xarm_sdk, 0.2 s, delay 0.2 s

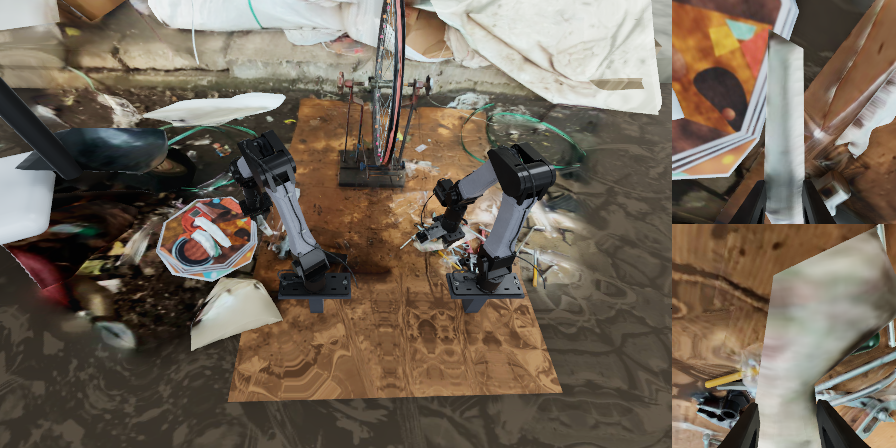R 205 -181 83, 1 0 -100, 94 35 1, 41. L 296 462 97, 5 2 -100, 48 -88 0, 27. Camera -496 191 1057, 62 0 -78, 0 -100 0
right.set_servo_cartesian([205.0, -181.3, 82.7, 179.4, 0.5, 110.6])
right.set_gripper_position(377)
left.set_servo_cartesian([296.5, 462.0, 97.3, 179.7, -3.1, 28.7])
left.set_gripper_position(246)

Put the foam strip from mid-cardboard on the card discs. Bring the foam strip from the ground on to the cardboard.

right.set_servo_cartesian([203.5, -107.1, 84.5, 179.0, 0.4, 124.2])
right.set_gripper_position(330)
left.set_servo_cartesian([297.8, 504.0, 86.3, 180.0, 0.0, 33.7])
left.set_gripper_position(206)
